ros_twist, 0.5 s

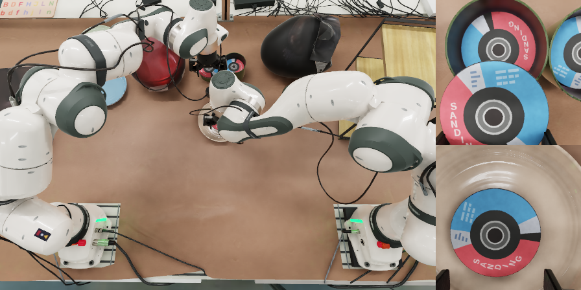R 384 21 34, 0 0 -100, 4 -100 0, 89. L 588 73 110, 0 -3 -100, 2 -100 3, 87. Camera -37 23 1038, 32 1 -95, 0 -100 -2

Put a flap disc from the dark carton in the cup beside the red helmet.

right_twist: {linear: {x: 0.000, y: 0.000, z: 0.000}, angular: {x: 0.00, y: 0.00, z: 0.00}}
right_gripper: {position: 0.089}
left_twist: {linear: {x: 0.001, y: 0.000, z: 0.000}, angular: {x: 0.00, y: -0.01, z: 0.00}}
left_gripper: {position: 0.071}
